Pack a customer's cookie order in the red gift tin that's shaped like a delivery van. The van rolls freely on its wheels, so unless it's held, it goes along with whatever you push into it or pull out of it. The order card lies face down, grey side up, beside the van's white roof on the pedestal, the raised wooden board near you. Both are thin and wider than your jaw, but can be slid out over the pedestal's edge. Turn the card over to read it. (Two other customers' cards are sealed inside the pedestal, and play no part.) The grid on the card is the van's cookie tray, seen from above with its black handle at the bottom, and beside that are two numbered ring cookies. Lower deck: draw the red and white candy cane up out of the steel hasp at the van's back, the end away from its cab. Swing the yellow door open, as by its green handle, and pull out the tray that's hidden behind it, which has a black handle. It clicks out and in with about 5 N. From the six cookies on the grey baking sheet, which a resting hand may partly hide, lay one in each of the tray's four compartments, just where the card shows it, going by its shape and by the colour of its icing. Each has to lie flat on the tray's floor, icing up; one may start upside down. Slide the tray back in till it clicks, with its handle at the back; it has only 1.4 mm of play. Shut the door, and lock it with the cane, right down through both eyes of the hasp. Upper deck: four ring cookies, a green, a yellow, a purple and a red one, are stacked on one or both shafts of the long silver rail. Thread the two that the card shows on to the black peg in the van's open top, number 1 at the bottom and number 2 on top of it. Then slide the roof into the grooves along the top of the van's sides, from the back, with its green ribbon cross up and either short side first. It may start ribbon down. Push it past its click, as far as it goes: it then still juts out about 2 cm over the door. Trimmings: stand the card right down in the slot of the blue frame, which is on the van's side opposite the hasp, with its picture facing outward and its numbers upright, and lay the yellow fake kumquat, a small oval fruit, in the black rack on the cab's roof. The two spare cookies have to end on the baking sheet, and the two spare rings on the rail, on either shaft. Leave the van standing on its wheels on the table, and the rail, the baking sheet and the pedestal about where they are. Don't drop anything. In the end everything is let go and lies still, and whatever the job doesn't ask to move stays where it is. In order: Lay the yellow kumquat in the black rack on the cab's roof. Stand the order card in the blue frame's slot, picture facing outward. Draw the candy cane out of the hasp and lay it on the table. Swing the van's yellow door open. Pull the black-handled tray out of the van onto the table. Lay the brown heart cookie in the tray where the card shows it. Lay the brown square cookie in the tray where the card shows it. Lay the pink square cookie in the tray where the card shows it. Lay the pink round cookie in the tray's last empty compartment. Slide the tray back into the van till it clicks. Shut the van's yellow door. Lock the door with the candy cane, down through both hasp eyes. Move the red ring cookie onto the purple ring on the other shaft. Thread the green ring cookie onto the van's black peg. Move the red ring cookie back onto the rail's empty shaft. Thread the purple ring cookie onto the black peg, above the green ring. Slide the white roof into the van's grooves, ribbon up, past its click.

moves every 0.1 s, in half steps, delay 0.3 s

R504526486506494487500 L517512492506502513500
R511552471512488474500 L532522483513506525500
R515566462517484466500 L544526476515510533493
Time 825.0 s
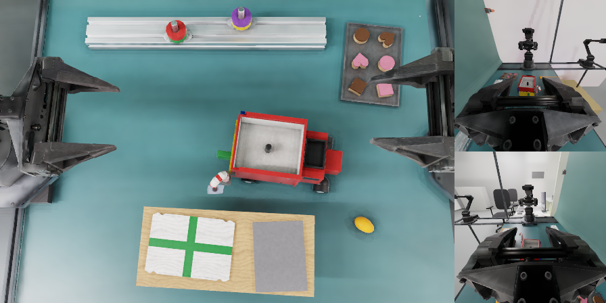C577 R538626293400498504504498600074 L457630293600503497497500400073

R515570458520482465500 L548522473515510533493
R516568460520482465500 L549522475515512533491
R515566462518482464500 L550520473515514533495
R515562465518480464495 L552522471512518534493
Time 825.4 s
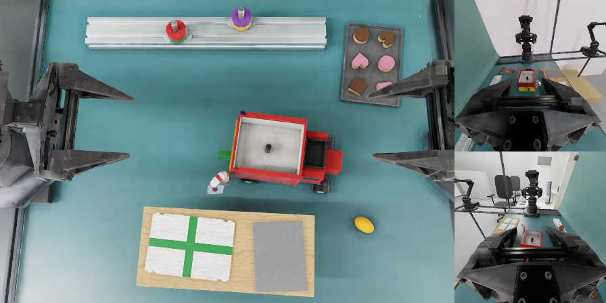C577 R539635288401513498497492600074 L462635290598519494493507401069

R513558465519480467495 L552520471508522531495
R510550466516480467495 L553520469501524529492
R509544468516480467500 L556520472494524527494
R509540468516480467500 L558520473494526525492
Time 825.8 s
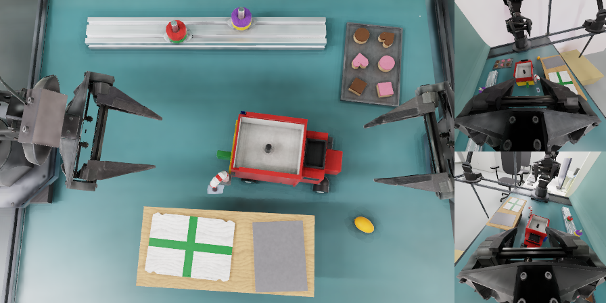C577 R543650281408539490481481596070 L471642285589544488478518404059

R509538468514482466500 L558520473493528522495
R506536468514482466500 L559518474489530517492
R507536471516480467500 L558518475487532513495
R506532473518480469500 L557516477481534507492
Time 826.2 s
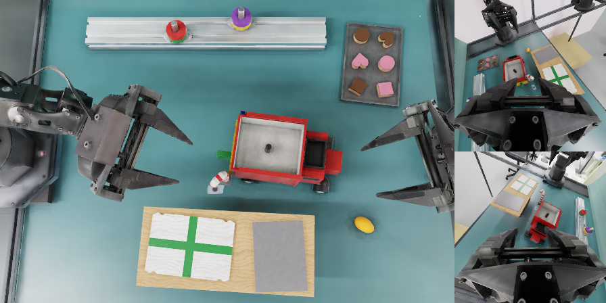C577 R545660276420559485466477591068 L480648279577558473458513410050

R505532470515480469500 L557514474479534503495
R505530470515480469500 L540500485484520499500
R506532473516480467500 L522490495489506498500
R504530474516480467500 L509482501495500497500
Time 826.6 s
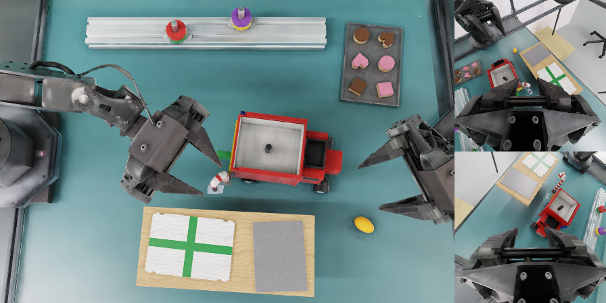C577 R547668272435574483452477585068 L488654275565562456441505420042

R504530474518480469495 L508482503
R506530473518480469495 L507480504
R506530473515480469500 L507480504
R504530474515478469500 L502486504
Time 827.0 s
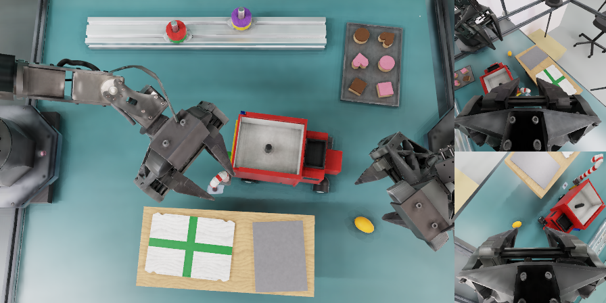C577 R550675268455588485438481576067 L491656273561560449436500423041

R504530474515480469500 L502488501
R504530474516480467500 L502490501
R506530473516480467500 L502490501
R501530479512484477500 L500492500
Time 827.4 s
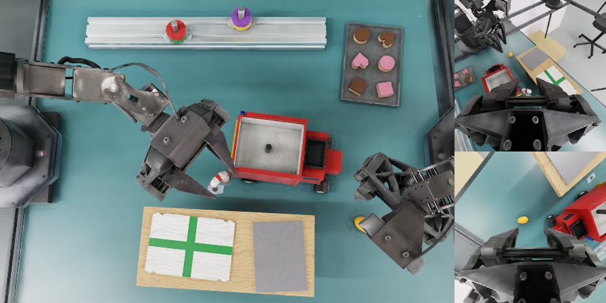C577 R552684264478597491425489565063 L492654274562559449436501423041

R500526486506488487500 L500496500
R496520491503492495500 L500498500
R495516490
R495510490501496498500
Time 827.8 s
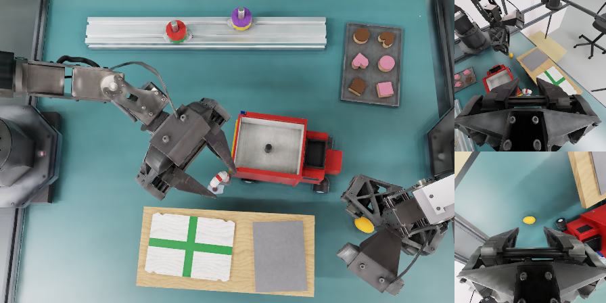C577 R554691261496600498418498557063 L492653274563559449436501423041

R495508492
R494508494501496498500
R494508491
R494506491500496500500
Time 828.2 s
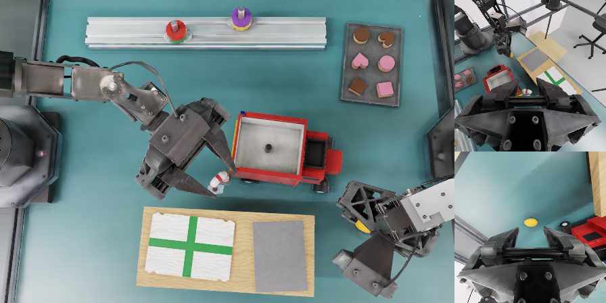C577 R554694261499600500417499556063 L492653274563559449436501423041

R494500491
R493494493
R494492494
R494490494
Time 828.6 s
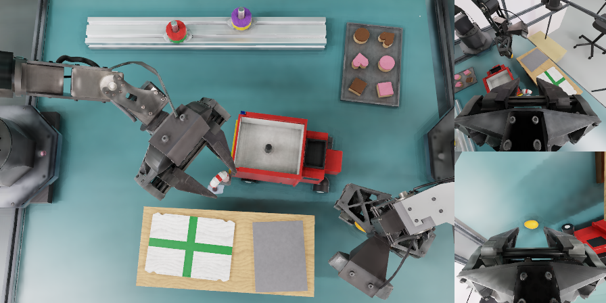C577 R554697260501600501417500555063 L492653274563559449436501423041

R494490494
R494492494
R493492496
R495492497
R498494499
R498496499
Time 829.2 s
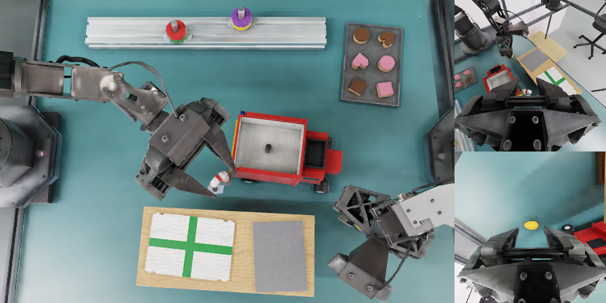C577 R554697260501600500416500555063 L492653274563559449436501423041

hold
hold
hold
hold
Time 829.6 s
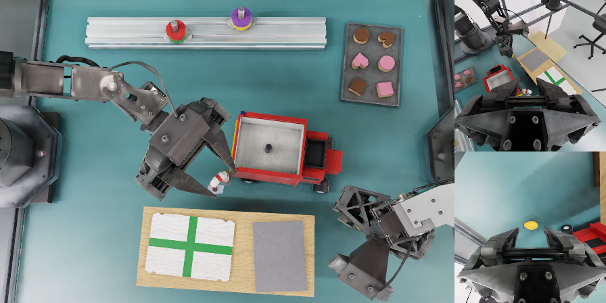C577 R554696260500600500416500554063 L492653274563559449436501423041

hold
R503508502500508500500
R506516506500514500500
R506522506500518500500
R509520508502512497500
R511522509503506495500
R511526509503504495500
R512530510503504495500
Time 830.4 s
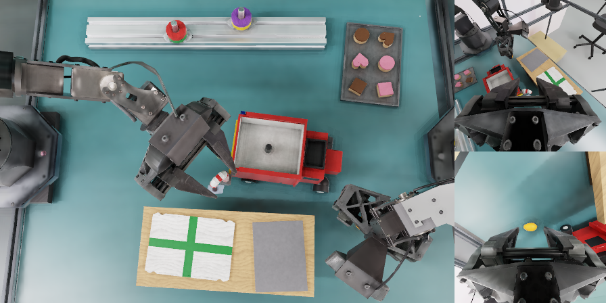C577 R552697259497600499420499560063 L492653274563559449436501423041

R511530509
R512524510
R512518510
R512514510
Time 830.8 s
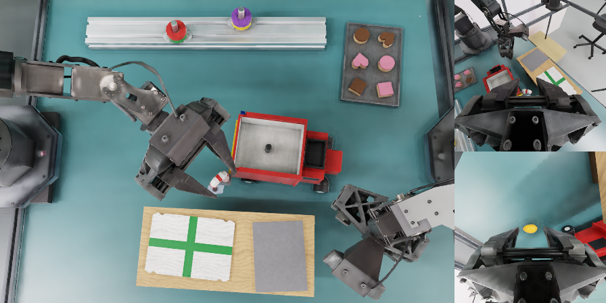C577 R552699259498600499420499560063 L492653274563559449436501423041

R513514509
R513514509
R509510508
R504506505
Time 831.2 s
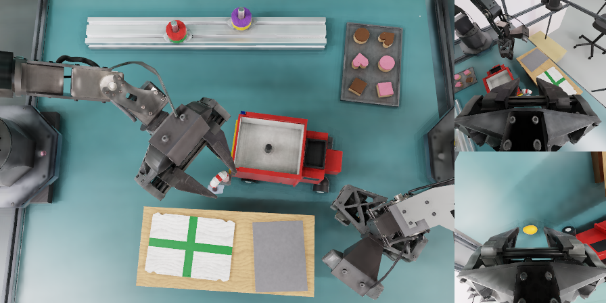C577 R553700259498600499420499561063 L492653274563559449436501423041

R502502504
hold
hold
hold
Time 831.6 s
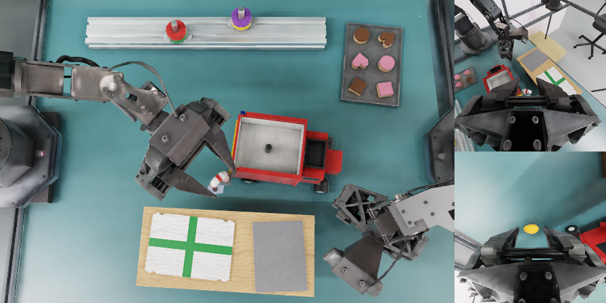C577 R554702260500600500421499561063 L492653274563559449436501423041

R500500500500500500463
R500500500500500500463
R500500500500500500476
R500500500500500500491
R500500500500500500491
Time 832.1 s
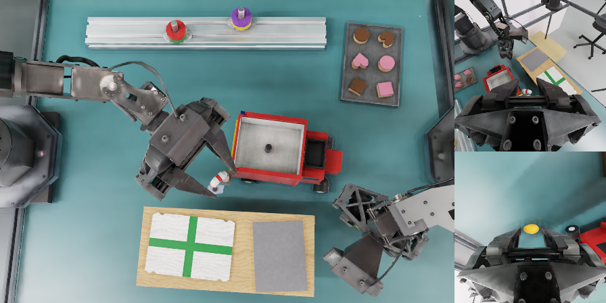C577 R554702260500600501421499561036 L492653274563559449436501423041

R500500500500500500491
R500474500
R500446500
R493424503498506503490
R482414503495512508490
R471408512494524513490
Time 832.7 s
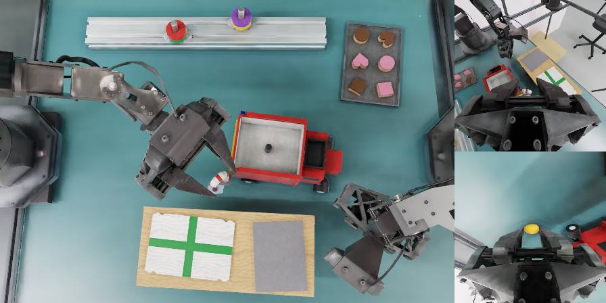C577 R556699261502600502421501561036 L492653274563559449436501423041

R464402520495534516490
R458412528496540517490
R457424534495542518490
R452442538494542517490
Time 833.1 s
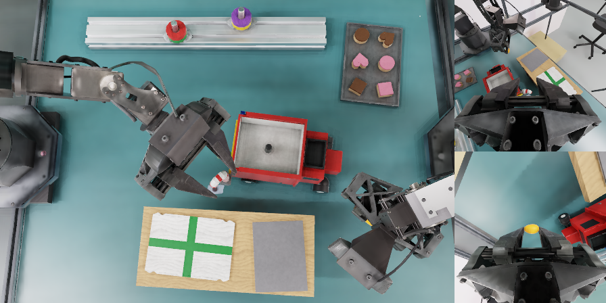C577 R553686263498600500429499570036 L492653274563559449436501423041

R448452540494542517490
R445464546494542517490
R443472549495542518490
R438476553496542521490
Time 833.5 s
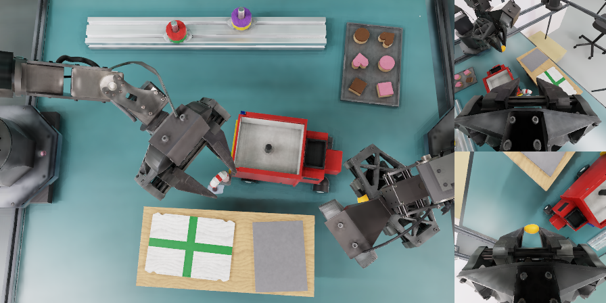C577 R548677270491600500450496586036 L492653274563559449436501423041

R438478553494542520490
R440476550494542520490
R444476547495542518490
R457480530497526512490
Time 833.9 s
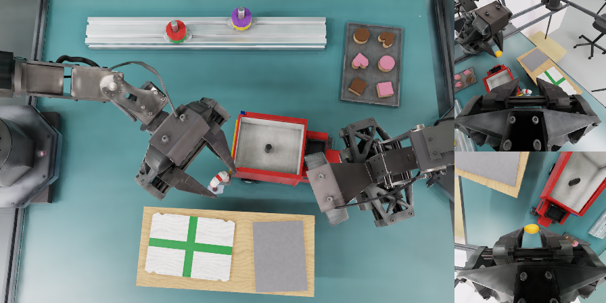C577 R541675278483599500471495596036 L492653274563559449436501423041

R462478526497524512490
R464474522496526514490
R467474522496526514490
R472486518496520510490
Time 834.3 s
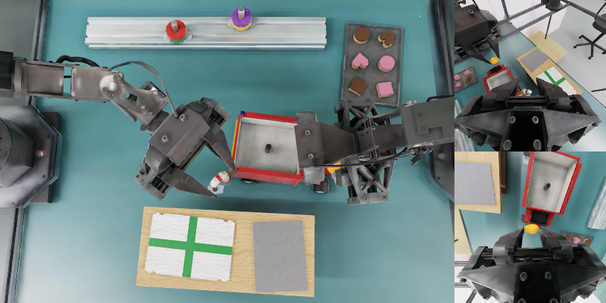C577 R535673285477597502493496600036 L492653274563559449436501423041

R475496513497514508490
R476502511499510509490
R479504510499508509490
R484508511498508506490
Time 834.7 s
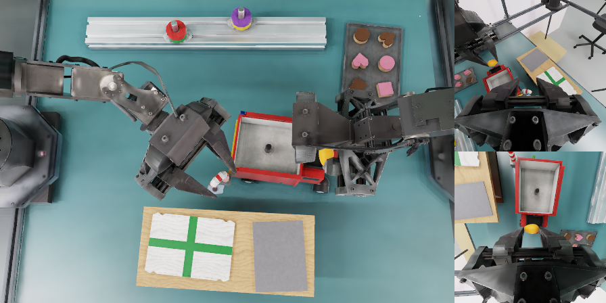C577 R532672288474596504508498600036 L492653274563559449436501423041

R489510510498510503490
R489510510498508503490
R491504506
R492500505
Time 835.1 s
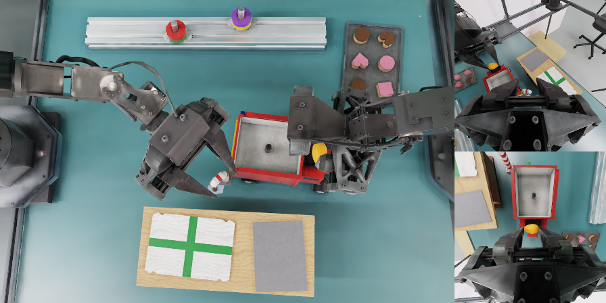C577 R529673289471596504513500599036 L492653274563559449436501423041

R493498503
R496498502
R496498502
R493496503
